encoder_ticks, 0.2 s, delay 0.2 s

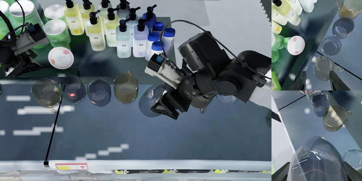R joints 43 93 82 -47 -18 -11, 261 -84 198, 15 56 -81, 87 -46 -15, 86. L joints -10 93 88 -58 20 49, 371 281 215, 36 -40 -85, -87 -48 -14, 43. Camera -6 -1 709, 49 -2 -87, -1 -100 2
2540,3104,2977,1509,1848,1921,86,1940,3103,3044,1384,2270,2608,43

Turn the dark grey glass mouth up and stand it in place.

2470,2948,2843,1691,1632,2053,68,1924,3048,2962,1442,2498,2442,43
